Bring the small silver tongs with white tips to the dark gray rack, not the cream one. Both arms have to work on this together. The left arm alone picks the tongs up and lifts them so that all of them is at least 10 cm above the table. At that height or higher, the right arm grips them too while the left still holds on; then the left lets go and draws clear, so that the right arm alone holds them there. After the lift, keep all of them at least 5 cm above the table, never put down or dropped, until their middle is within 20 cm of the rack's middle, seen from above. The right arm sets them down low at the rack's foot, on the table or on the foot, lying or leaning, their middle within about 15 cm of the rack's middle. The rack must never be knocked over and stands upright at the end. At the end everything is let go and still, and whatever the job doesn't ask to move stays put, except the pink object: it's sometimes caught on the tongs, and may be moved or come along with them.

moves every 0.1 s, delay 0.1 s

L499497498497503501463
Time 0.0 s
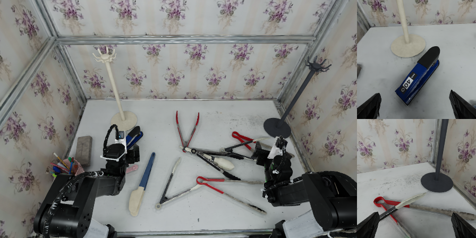C550 R599690371523520595597505475094 L441698374488542590599507510094

L498493496494505502463
L497484493489510504480
L497474493486515505500
L498473491483518507500
L500482485478521507500
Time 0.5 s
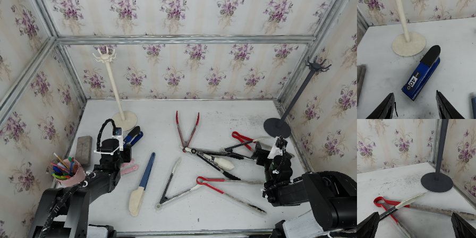C550 R599690371523520595597505475094 L437689373493550586599511501057

L501498477474522508500
L501505472472523508500
L500508468473523507500
L500507468474523507500
L499507468475523506500
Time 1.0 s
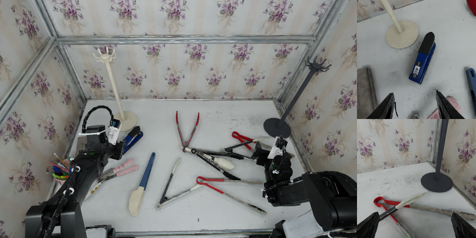C550 R599690371523520595597505475094 L435686368503570571596517478057

L499509468475523506500
L498509468475523505500
L498507468476523505500
L496509469476523505500
L496511471477522505500
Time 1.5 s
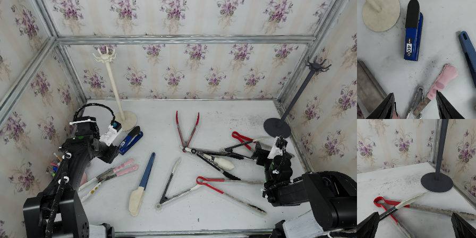C550 R599690371523520595597505475094 L431688360510588547586515452057

L498510476482517503500
L498510479485514502500
L496508482487512502500
L494506486488510503500
L493506488489509503500
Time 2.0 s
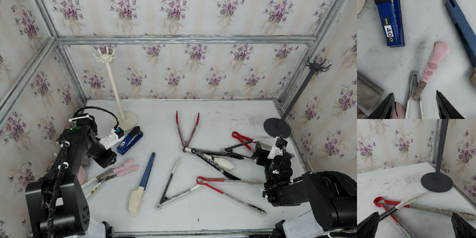C550 R599690371523520595597505475094 L429692354514596525574506433057

L495504489491508503500
L494504489492507502500
L494504490492507502500
L494504491492507502500
L495502492493505502500
